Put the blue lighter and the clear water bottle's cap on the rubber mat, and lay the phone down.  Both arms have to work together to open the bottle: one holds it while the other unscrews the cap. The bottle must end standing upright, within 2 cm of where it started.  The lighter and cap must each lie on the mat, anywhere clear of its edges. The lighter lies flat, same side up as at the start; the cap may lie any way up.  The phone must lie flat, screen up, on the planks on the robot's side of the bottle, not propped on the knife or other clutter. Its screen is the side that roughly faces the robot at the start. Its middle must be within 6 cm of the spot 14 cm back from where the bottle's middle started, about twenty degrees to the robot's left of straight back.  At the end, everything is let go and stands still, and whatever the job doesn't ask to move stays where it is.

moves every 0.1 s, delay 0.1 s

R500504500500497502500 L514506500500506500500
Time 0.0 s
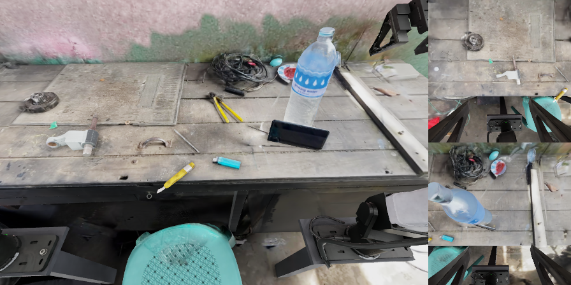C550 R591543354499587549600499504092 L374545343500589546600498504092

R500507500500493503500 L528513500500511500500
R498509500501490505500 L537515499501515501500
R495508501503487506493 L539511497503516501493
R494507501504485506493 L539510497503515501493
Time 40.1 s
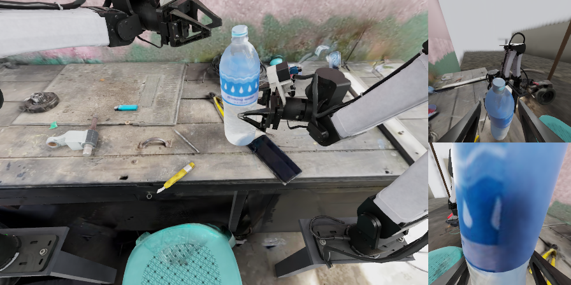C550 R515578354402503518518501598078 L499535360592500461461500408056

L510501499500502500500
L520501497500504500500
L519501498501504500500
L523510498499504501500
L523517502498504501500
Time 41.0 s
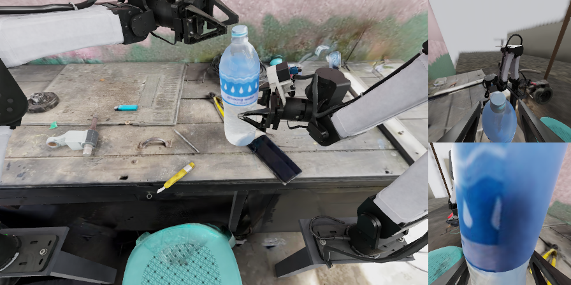C550 R515578354402503518518501598078 L507532356590500456456501410056

L514512501500502500500
L516514501
L516516502498502501500
L516516502498502502500
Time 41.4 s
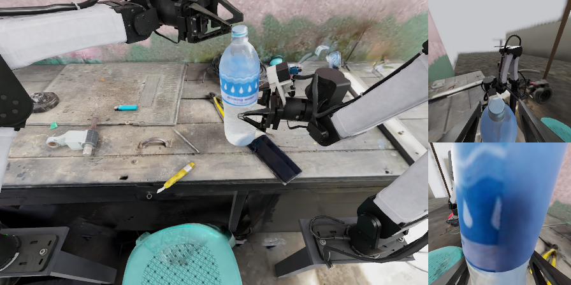C550 R515578354402503518518501598078 L509531355589499454454503411056

L513516503498502502500
L510515504
L508515505
L508516505
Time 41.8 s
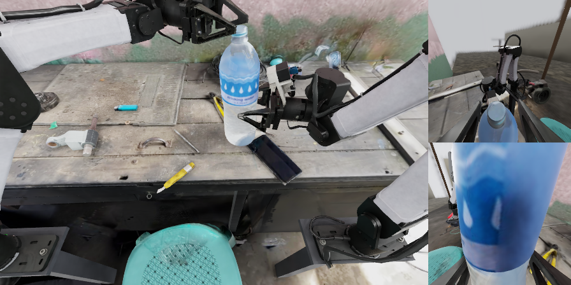C550 R515578354402503518518501598078 L511531354588500453453502412056

L508516505
L508517505
L506515504
L504509502
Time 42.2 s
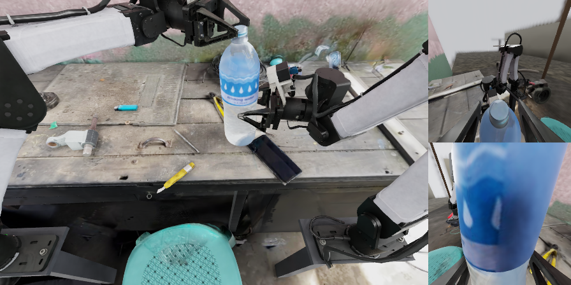C550 R515578354402503518518501598078 L512534355588500453453501412056

hold
L500497500
L500497500
hold
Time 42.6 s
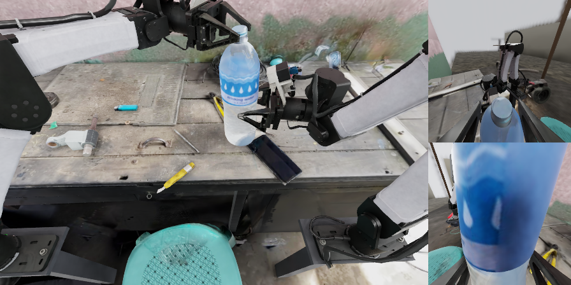C550 R515578354402503518518501598078 L513535355588500452452501412056

hold
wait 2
L500501500499500500492
L500501500500500500492
L500502500499500500484
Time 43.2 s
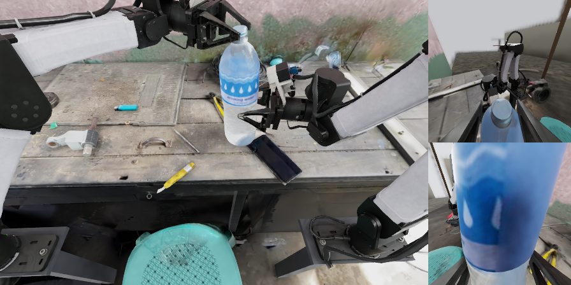C550 R515578354402503518518501598078 L513534355588500452452502412051

L500502500499500501484
L500503500499500501484
L500502501499499501484
L500501501500499500484
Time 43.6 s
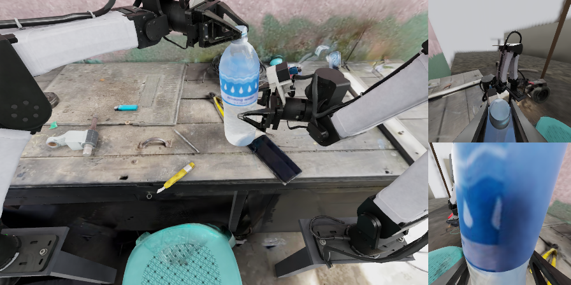C550 R515578354402503518518501598078 L513535355587500452452501413033

L500501501500499500492
L500502501499499500492
L500501501500499500492
hold
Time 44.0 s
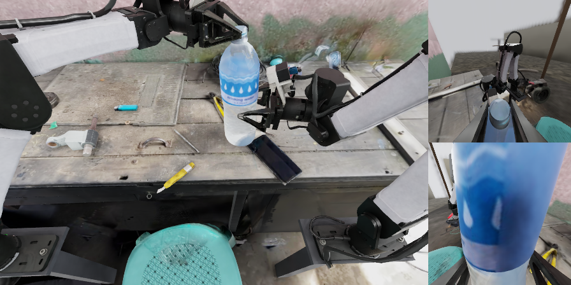C550 R515578354402503518518501598078 L513535355588500452452501413033

L500501501499491500490
L501500501500483500490
R500497500 L501499501499477500490
R501496502 L503497504500474500490
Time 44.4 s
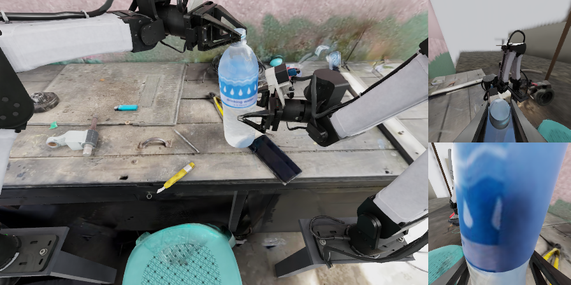C550 R515579353401504516516502599078 L512536354591500460460500409033

R501496503 L503498506500472499490
R502496504 L503497507500472499490
R501497503 L503498507500471499490
R501497503 L502498507499472500490
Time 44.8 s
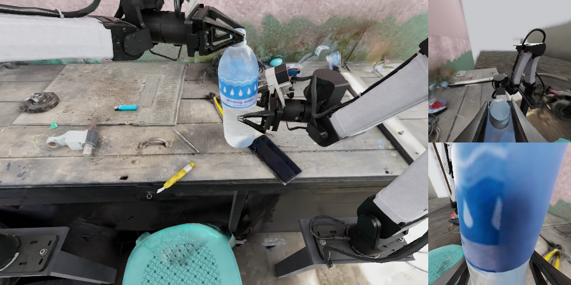C550 R515579353401504515515502599078 L513536354598500482482501402033

R501497502 L502498506499472500490
R501498501 L501499505500472500490
R501498500 L501499504500472499490
R501498499 L500498504500473499490
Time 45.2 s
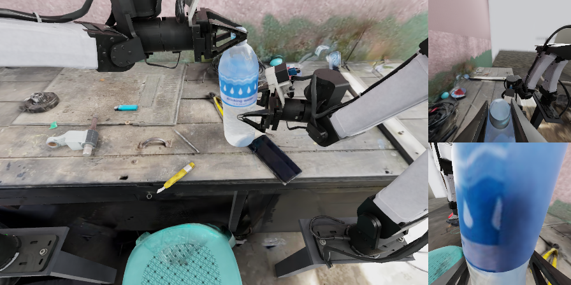C550 R515579354402503517517501598078 L513535356599500512512500401033

R500498499 L500499503500473500490
R500498498 L499499502500473500490
R500498498 L498499502500473500490
R499498498 L498499501500473499490
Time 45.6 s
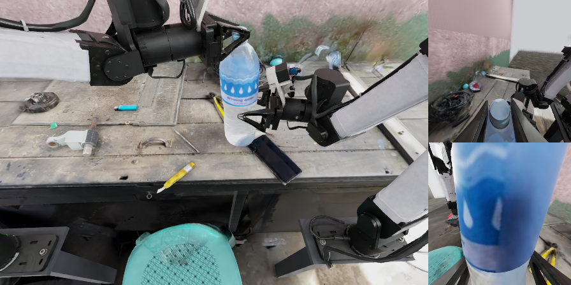C550 R515579354402503518518501598078 L513535357592500540540500408033

R499498498 L497499501500474499490
R499499497 L497500501499474500490
R499499498 L496500501499474500490
R499499498 L496499503499473500490
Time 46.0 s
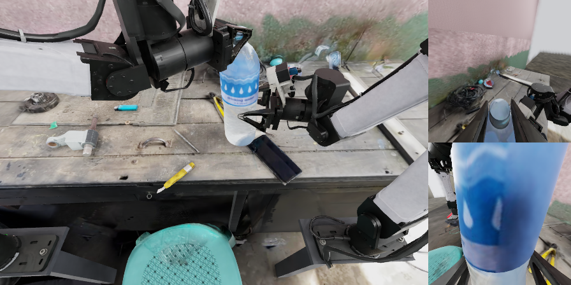C550 R516579354402503518518501598077 L513535357577499564564500423033

L497499505499472499490
L498500507500472499490
R500502502 L497502507499472500490
R500502501 L496502507499472500490
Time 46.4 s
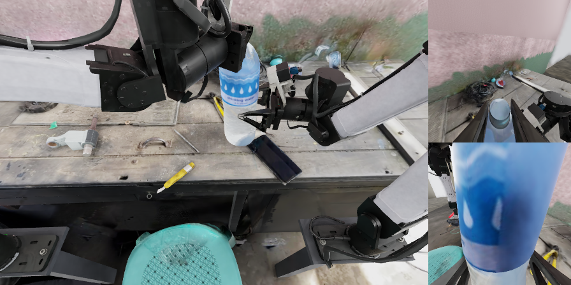C550 R515578353401503517517500599077 L513533356557499582582500443033

R500502501 L496501505499472500490
R500502500 L496501504499472499490
L496499504499472499490
L496498503499472499490
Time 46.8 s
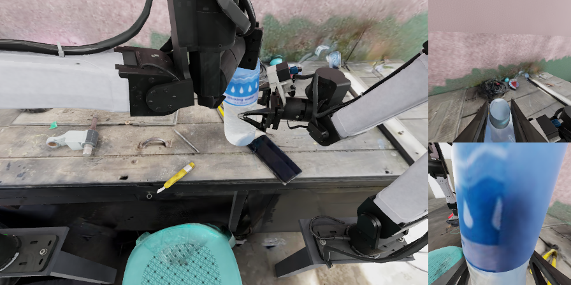C550 R515578353402503517517501598077 L512533358528500596596501472033

L495491502500475498490
L495485500501478497490
L495470500501486496490
L496458499501493495490
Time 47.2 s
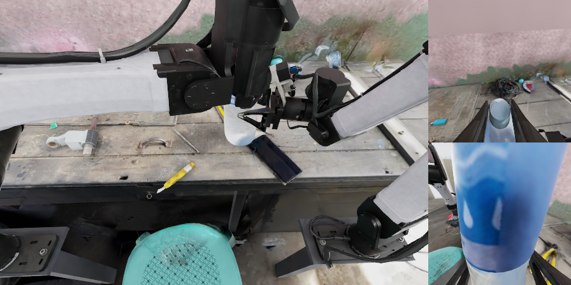C550 R515578354402503518518502598077 L512532358503501600600506497033

L496462499502497492490
L497474499503499491490
L499490500502500494490
L502497500501501496490
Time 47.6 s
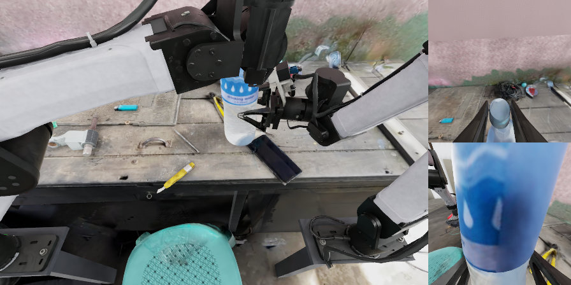C550 R515578354402503518518502598077 L511522358499500600600503501033

L502498500501501497490
L502498501
L502499501
L502500500
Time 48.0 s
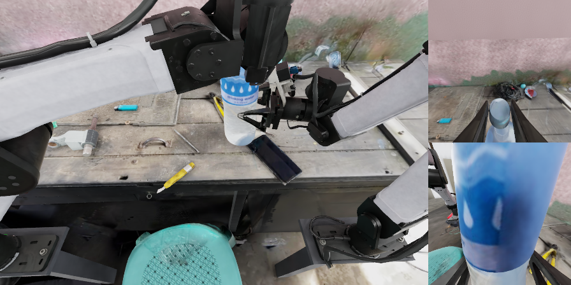C550 R515578354402503518518501598077 L511521358499500600600501501033

L502500500
L502501501
L502501501
L502501500
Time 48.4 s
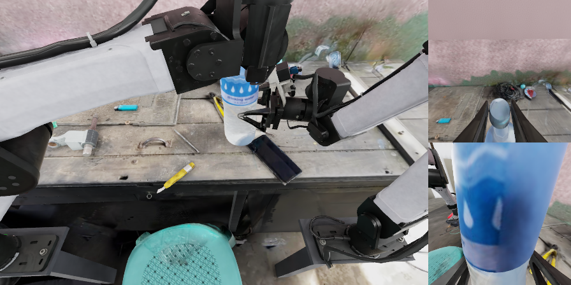C550 R515578354402503518518501598077 L511521358499500600600500501033

hold
hold
hold
hold
hold
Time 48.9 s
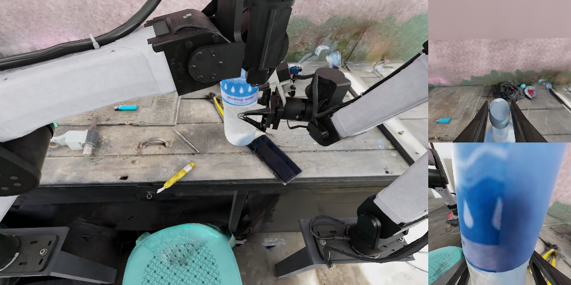C550 R515578354402503518518501598077 L511522358499500600600501501033

hold
R511501505500504500490 L485499504499501499490
R523501510500508500490 L471500508498502499490
R532502512500511500490 L458496510497503499490
R540502515500515500490 L446482514498502495490
R542497515501515501490 L442484517498501494490
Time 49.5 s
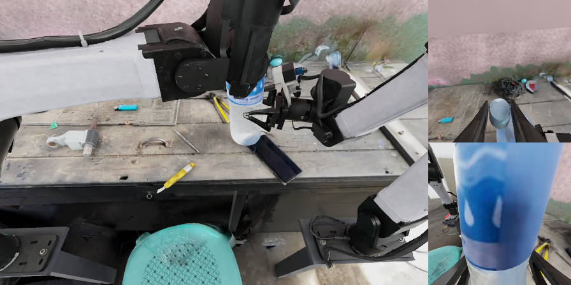C550 R521579356403504524524502597077 L506529360502504600600506498033

R538497511501514501490 L450488515498503493490
R538500510499514500490 L458500513498503494490
R538502509498514500490 L463509513497503495490
R537502509499513500490 L466513513496503496490
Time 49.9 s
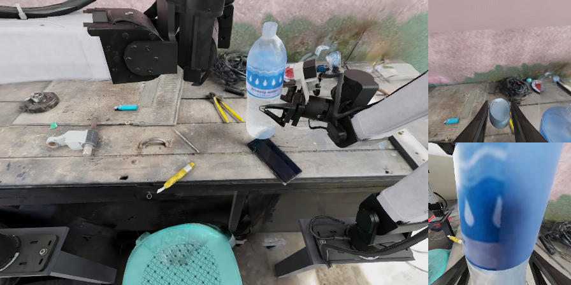C550 R533577361408502538538499593077 L493530365503507600600504497033

R537504509498513501490 L468516513496502496490
R536504508498513501490 L469516513497502495490
R536504508498513501490 L470518513497502495490
R525503503498509501490 L476507508498501495490
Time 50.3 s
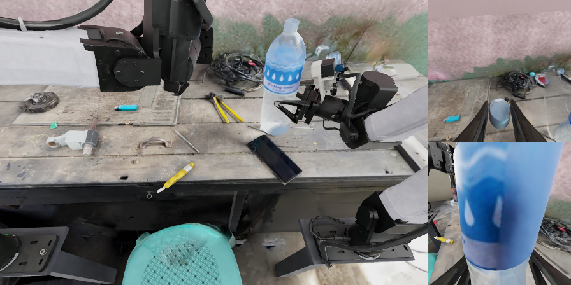C550 R545578365414502551551499586077 L486542371505514599600505494033

R525502504498509501490 L476508508498501496490
R529502505498511501490 L475510509498501495490
R536502507498513501490 L470517512497500496490
R527502505498510501490 L475508509498500496490
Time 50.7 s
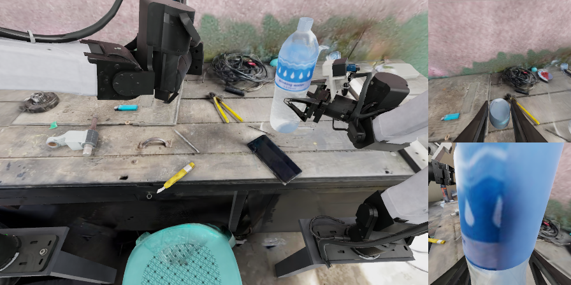C550 R553578368419502559559499581077 L481551374506518598600504493033

R523504504498509501490 L476509508498500496490
R523506504498509501490 L476510509498501495490
R527508506498511501490 L471518512497500496490
R522508504498509501490 L475509509498500497490
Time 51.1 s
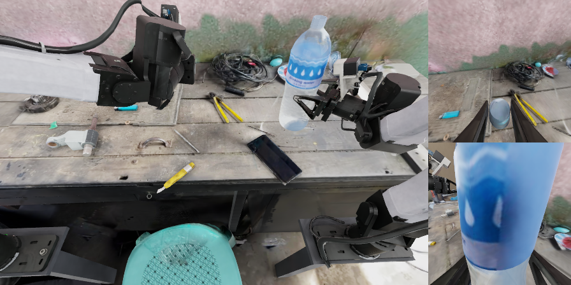C550 R561577370424502565565498576077 L476560378507523597600504492033

R514516502496506501490 L477510508498500497490
R508522500495504502490 L477513509497501496490
R508527499494504502490 L472522512496500497490
R507524498494504502490 L477513509497500497490
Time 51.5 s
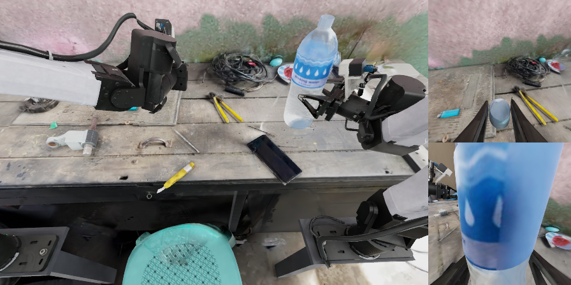C550 R564578372427500568568495573077 L470568382507527596600503491033

R507522497494504502490 L479516509497500498490
R506519497495504502490 L480523510497501498490
R506520497494504502490 L474533513495501499490
R506519497493504502490 L479529509495500500490
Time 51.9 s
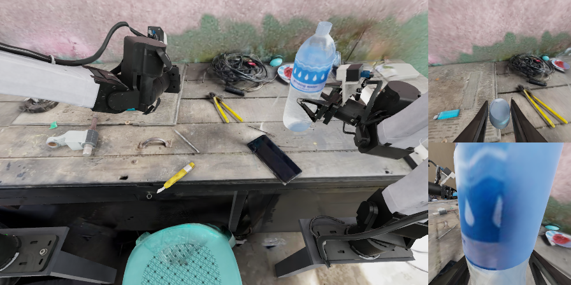C550 R564581372427500568568495573077 L465574386509529595600500491033

R506516497494503502490 L480533509494501501490
R506513497495503502490 L481534510495501500490
R506512498495504502490 L475540513494500501490
R506512497494504502490 L479533509494500502490
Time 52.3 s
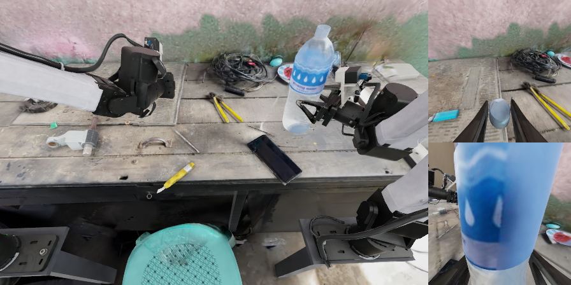C550 R564582372427500568568496573077 L460583390509533594600499490033

R506511497494503502490 L480532508494501501490
R505510498495503502490 L480531509495501500490
R503507499496502501490 L475539512494501501490
R501505499497501501490 L475545509493501502490
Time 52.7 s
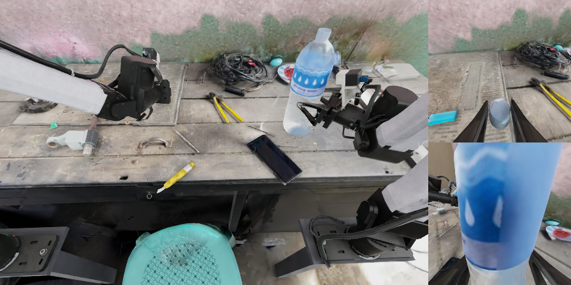C550 R565584371428502569569498572077 L457591393510537592599499490033

R501503499 L480540506494501502490
R500503499 L485533503496501502490
R500503499 L488524502497501502490
R500503499 L489521500498500502490
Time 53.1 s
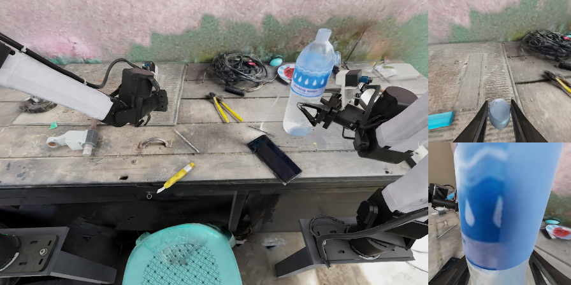C550 R565585371428502570570499572077 L452604397510542590599498489033

R500502499 L490518499
R500502499 L490518498
R500502499 L489517498498500502490
R500502499 L489515498
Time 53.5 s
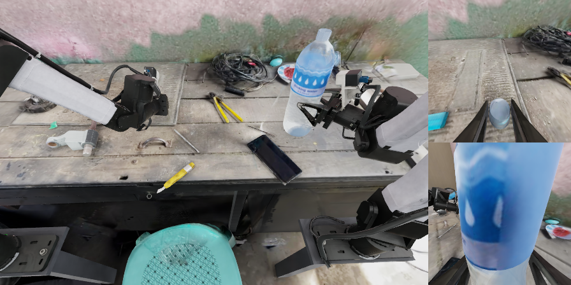C550 R565585371428502570570500572077 L451608398511542590599498489033

R500502499 L489514499
R500502499 L489515499
R500502499 L489514498498499502490
R500502499 L489510498498499503490
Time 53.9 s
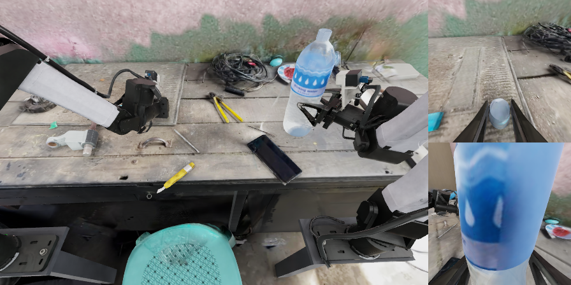C550 R566585371429502570570500571077 L452611398512542590599498488033

L489506498
L489505498
L489505499
L489505498
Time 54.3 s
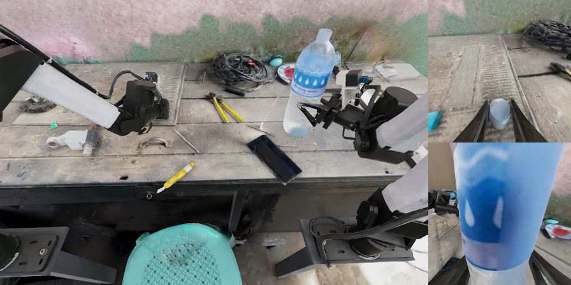C550 R566585371429502570570500571077 L451612397511543589599499488033

L491503499
L493502499
L494502499
L494502499
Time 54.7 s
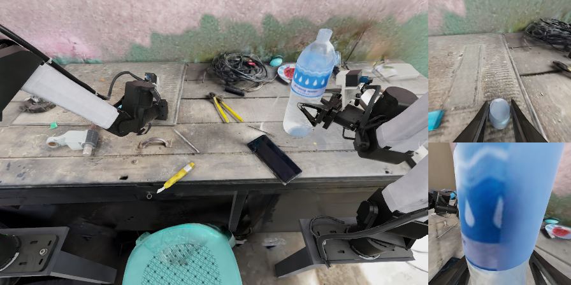C550 R566585371429502570570500571077 L450613397512543589599499488033

L494502499
L494501499
L495501499
L495501499
L495501500
L495501500
L496501500
L496501500
L497501500
L497500501
L497500500
L498499501
L498500501
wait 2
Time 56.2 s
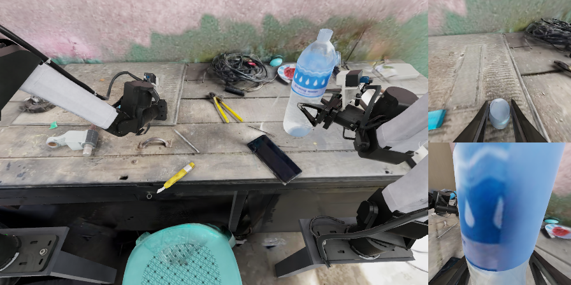C550 R566585371429502570570500571077 L450613397511543589599499488033

hold
hold
hold
hold
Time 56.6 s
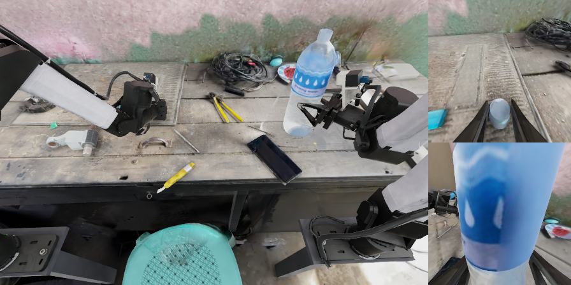C550 R566585371429502570570500571077 L449613397510543590599500489033

hold
R499501500500500500515 L501500500500500499527
R499501500500500500515 L501500500500500499527
R500500501500500500510 L504497501501501498515
R501498502 L516493500502504497500
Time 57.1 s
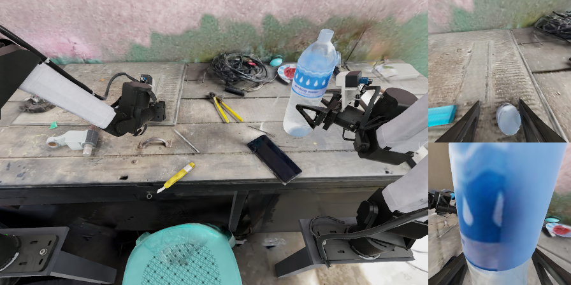C550 R566585370429503570570501571090 L444615397505546589600503493058

R501497502 L518494500502505496500
R500497501 L516494500502504496500
R500497501 L515495500502504497500
R500497502 L513496500501504498500
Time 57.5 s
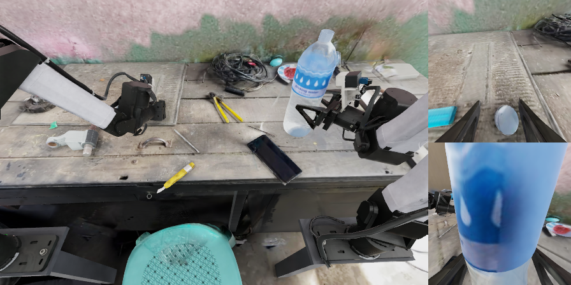C550 R566586370429503570570501571091 L445614398505545589600502493058

R506498497 L507484494501502498500
R512498492 L503471487
R510498491 L501471488
R510498487 L499457486503500498500
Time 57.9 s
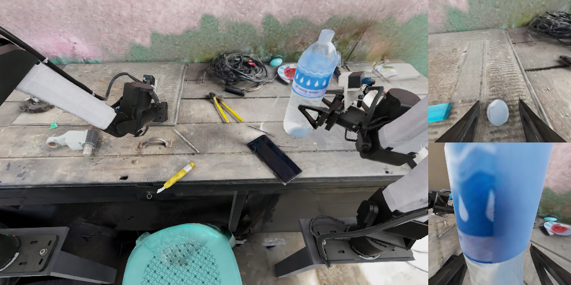C550 R568586370429503571571502571091 L448613395509546588599502489058

R511497485 L496456483
R510496487 L495464484
R509495486502500498500 L495464486503498498500
R509495485502499497500 L493470486501497499500
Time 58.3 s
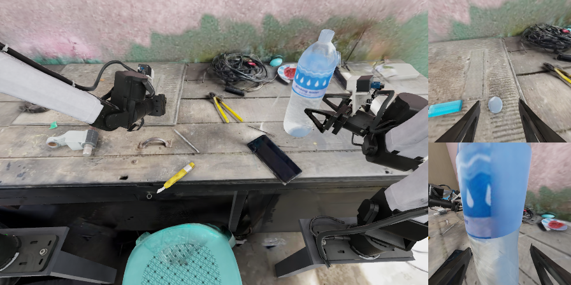C550 R571586367430503571571503570091 L449603391511545589599501487058

R508495484502499496500 L491473485501497500500
R506495485503498496500 L493472488502497499500
R502495488504498497500 L492479491502497499500
R503496489503498497500 L492486494502496499500
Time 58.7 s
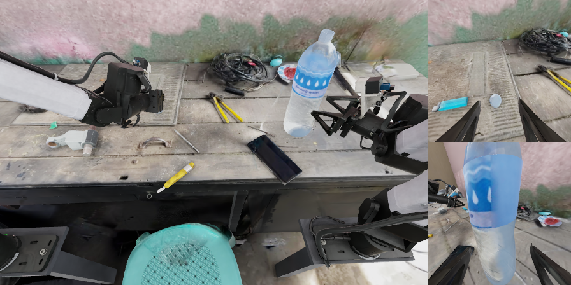C550 R575586364431505572572503569091 L449596388512545588599500487058

R503498489502498498500 L492491495501497500500
R504496488503498497500 L492493495501497500500
R503497488503498497500 L492492495501497500500
R503496488503498497500 L492492495501497500500
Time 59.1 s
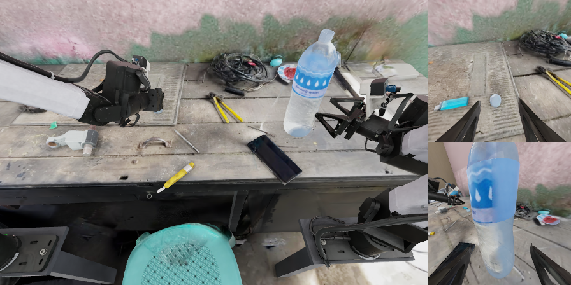C550 R577586362431506572573504569091 L449595387512545589599500487058

R503497489503498497500 L494492497502497500500
R502497490503498497500 L496494499
R500496492504498497500 L498498499
R499495494504498497500
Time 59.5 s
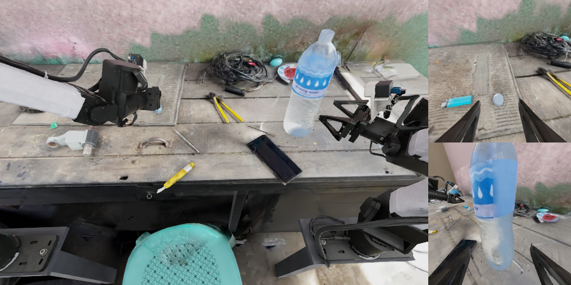C550 R579586359431508572573504568091 L447593386509544589599500490058

R498496496503498498500
R498495496504498498500
R499495497504499498500
R499495497503499498500
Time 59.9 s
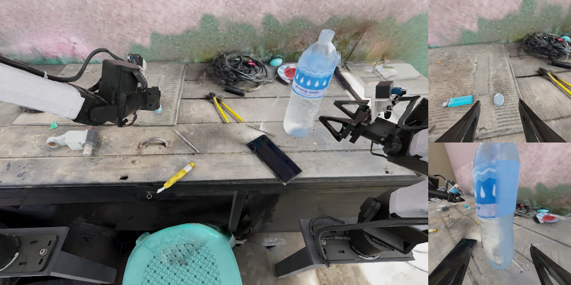C550 R579586359431508572572503569091 L447593386509544590600500490058

R499497497
R499498498
R499500499
hold
